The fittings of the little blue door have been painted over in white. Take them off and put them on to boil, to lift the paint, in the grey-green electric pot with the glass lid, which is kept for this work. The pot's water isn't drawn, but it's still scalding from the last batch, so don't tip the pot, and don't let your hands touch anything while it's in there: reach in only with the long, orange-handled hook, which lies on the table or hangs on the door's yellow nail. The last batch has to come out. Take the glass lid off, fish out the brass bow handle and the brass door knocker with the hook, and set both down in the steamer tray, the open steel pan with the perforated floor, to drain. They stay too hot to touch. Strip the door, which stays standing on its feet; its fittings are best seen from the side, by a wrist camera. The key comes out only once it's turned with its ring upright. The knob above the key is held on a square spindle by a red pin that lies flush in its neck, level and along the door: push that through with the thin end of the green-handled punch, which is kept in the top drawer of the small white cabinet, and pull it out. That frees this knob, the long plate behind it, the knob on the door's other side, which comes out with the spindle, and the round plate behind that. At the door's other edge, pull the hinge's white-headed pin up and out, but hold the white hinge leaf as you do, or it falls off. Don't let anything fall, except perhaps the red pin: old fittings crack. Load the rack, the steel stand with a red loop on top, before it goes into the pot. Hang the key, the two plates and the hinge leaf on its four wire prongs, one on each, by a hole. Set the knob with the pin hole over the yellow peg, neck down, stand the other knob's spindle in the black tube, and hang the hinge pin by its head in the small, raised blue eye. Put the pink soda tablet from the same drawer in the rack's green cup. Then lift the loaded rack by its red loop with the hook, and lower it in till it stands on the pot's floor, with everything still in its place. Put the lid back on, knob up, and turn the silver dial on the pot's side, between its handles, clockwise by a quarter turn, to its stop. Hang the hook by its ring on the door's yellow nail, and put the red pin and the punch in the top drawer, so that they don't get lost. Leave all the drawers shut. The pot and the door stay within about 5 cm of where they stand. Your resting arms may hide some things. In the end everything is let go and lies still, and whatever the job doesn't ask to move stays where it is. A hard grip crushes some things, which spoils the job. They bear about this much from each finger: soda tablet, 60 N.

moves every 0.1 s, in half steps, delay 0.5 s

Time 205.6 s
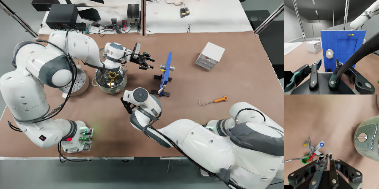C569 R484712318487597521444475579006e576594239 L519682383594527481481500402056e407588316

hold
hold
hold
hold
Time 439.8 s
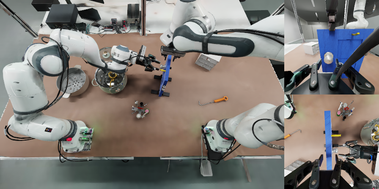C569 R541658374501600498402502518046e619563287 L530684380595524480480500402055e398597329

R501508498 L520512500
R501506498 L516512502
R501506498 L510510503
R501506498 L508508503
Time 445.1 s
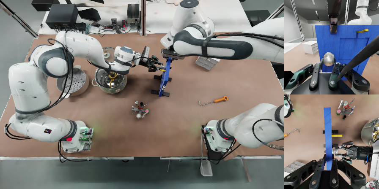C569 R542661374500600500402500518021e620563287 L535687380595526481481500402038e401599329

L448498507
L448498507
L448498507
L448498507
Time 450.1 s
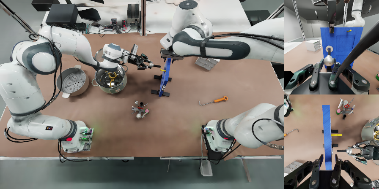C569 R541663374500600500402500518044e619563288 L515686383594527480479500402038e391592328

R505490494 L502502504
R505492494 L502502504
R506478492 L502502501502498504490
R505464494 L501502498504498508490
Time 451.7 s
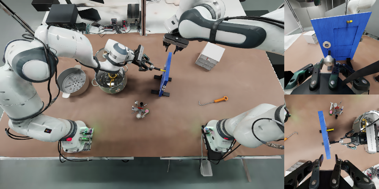C569 R542646382492600501406492534044e621563288 L515688379582556489480510403038e397583317

R546502498498540513513 L465488433526516546490
R546512484497540515500 L462486430528516547490
R543526472494542515500 L460484426529518546490
R542538466492546519500 L459484423528520543490
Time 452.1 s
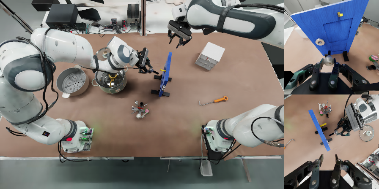C569 R546641390484599501418486556045e623563288 L513689373567574492472515405038e401578309

R537552460489548519500 L458484418527522542490
R536560457489550519500 L455486416526522543490
R531568453486552519500 L454486417526522543490
R527570453486552519500 L454484420527522542490
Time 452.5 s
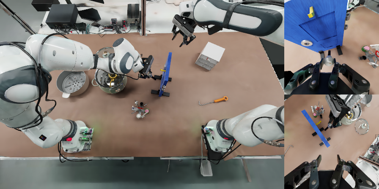C569 R551642393478598502431483570058e625562287 L510690362548588496458519411038e403573299

R524572450486554519500 L456484421527522542490
R522574449486554519500 L456484424528524543490
R522574449486552519500 L457486430528524540490
R522572446486552519500 L461488435529522538490
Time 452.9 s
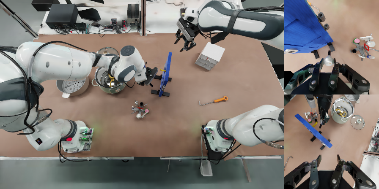C569 R554649390469595501450483585058e628561284 L506691349528596503442519421038e403570290

R520568448484550518500 L466490448525520533490
R518560451487546515500 L473492463521516525490
R514546456489538512500 L480490480519510518490
R511536461492532511500 L483492493517506515490
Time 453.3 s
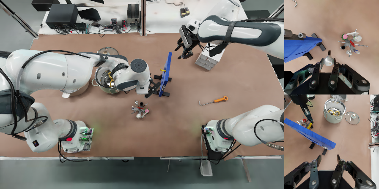C569 R556661385460592502474486596058e630561281 L502691334508599511427513433038e402567284

R509528464493528510500 L486494499513506512490
R509522470494524508500 L490496500513504509490
R510518473495520506500 L493498503511504508490
R509510477498514503500 L495496506513502507490
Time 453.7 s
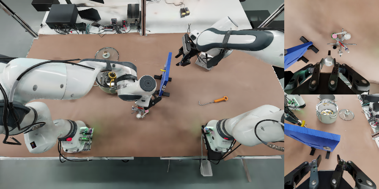C569 R557673381452588505497493600058e631560280 L498693322494598519417506444038e403567280

R510508480498512503500 L497498508513502507490
R508506481500512503500 L498500506511502508490
R508508481499512504500 L498502503511504508490
R510510480500510503500 L499502504511504508490
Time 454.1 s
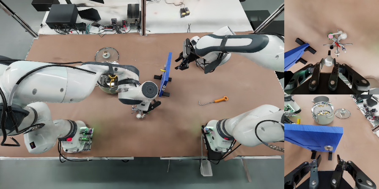C569 R557678378448585507510498599058e631560280 L496694319489597522415502448038e404567279

R511508481499508502500 L501500508513502507490
R511504485 L503496512511500505490
R511500488 L504492515510500503490
R510498490 L504488518510498503490
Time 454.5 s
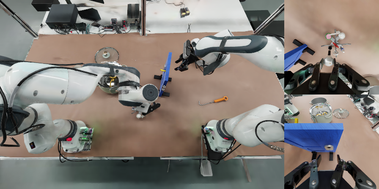C569 R557680377447584508515500599058e630560280 L495695317487597522413500450038e404567279

R510498490 L506488519512498501490
R510498490 L506488519512498501490
R510498490 L506488519512498501490
R510498490 L506488519512498501490
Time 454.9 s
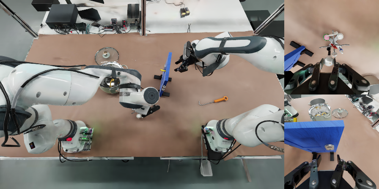C569 R557681376446584509518501598058e630560280 L494697316485596523412498452038e405567279

R508498489 L506488519512498501490
R507496487 L505488516509498501490
R503494490 L506490512506498502490
R502494494 L506494509
R501494496 L504496508
R501496496 L503498507
R501496496 L503500507
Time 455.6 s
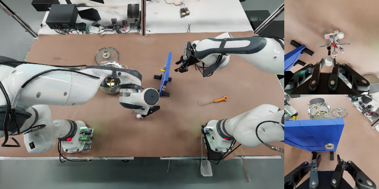C569 R558682375447584510519501598058e631560280 L494696317485596526412499452038e405567279

R501496496 L503500507
R501496498 L503500507
R501496498 L503500507
R500496497 L503500507
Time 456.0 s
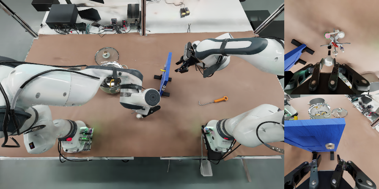C569 R559682375447584510519500598058e631560279 L494695317485595527413500451038e405567278

R500496497 L504500505
R500496497 L503500502
R501496498
R501496498
R501496498
R500498497
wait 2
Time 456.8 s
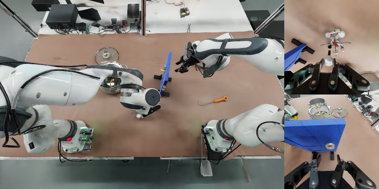C569 R558681375447584510519500598058e631560279 L494695318484595527413500451038e406568278

hold
hold
hold
L500510503
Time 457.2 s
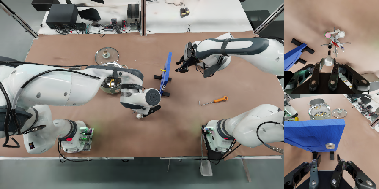C569 R559681375446584510519500598058e632560278 L494695318484595527413500451038e406568278

L500520503
L500530503
L502538501
L506540499
L508538499
L507528497
L506522499
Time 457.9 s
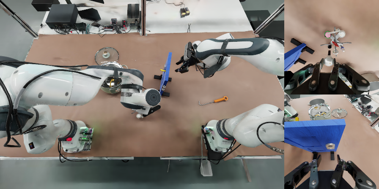C569 R558681374446584510520501598058e632560278 L494696318483595528413499451038e407568279

L507518500
L507516500
L506518499
L507518497
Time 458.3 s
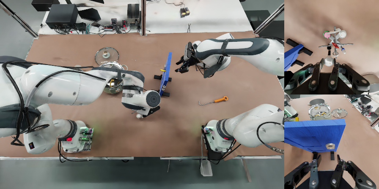C569 R558681374446584510520501598058e632560278 L494702319482594528413498451038e409570280

L507520497
L507516497
L506510499
L506506499
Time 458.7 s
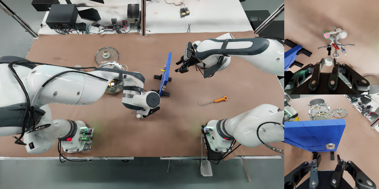C569 R558681374446584510520501598058e632560278 L494704319482594528413498451038e411571281

L506502499
L506502499
L506502499
L506502499
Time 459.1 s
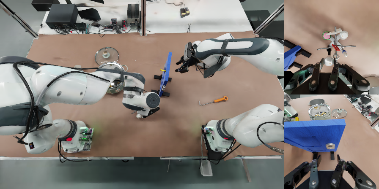C569 R558681374446584510520501598058e632560278 L494707319482594528413498451038e412571281

L506502499
L504502498
hold
L497502498
L497502498
L496502499
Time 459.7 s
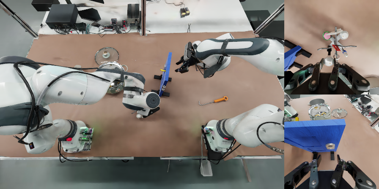C569 R558681374446584510520501598058e632560278 L494707319483595528413499451038e412572281

L496502499
L496502499
L496502499
L496502499
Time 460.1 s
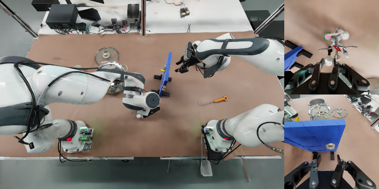C569 R558681374446584510520500598058e632560278 L495707319484595528413500451038e412572282

L496500499
L496500499
L496500499
L496500499
L496500499
L496500499
L496500499
L496500499
hold
L500496503
L500494503
L500494503
L500494503
L500494503
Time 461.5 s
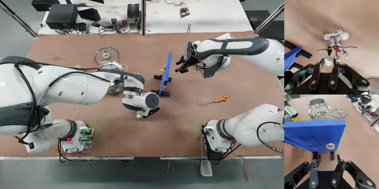C569 R559681374447584510519500598058e632560278 L495708318484595527413499451038e412572282

L500494503
L500494503
L500494503
L500494503
L499496502
L500496500
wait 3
L500502500
L498506499
L498510499
L498514499
L498520499
L500526500
L500526500
L501532498
L501538498
L501540498
L501542498
L503542500
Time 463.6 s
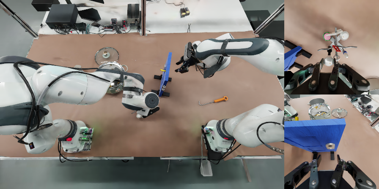C569 R559681374447584510520500598058e632560278 L494707319484595528413500451038e412572282

L503536500
L504530501
L504522501
L504518501
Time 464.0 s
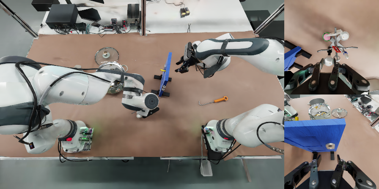C569 R559681374447584510520500598058e632560278 L494709318485595528413500451038e413572282

L504518501
L504518501
L504518501
L504518501
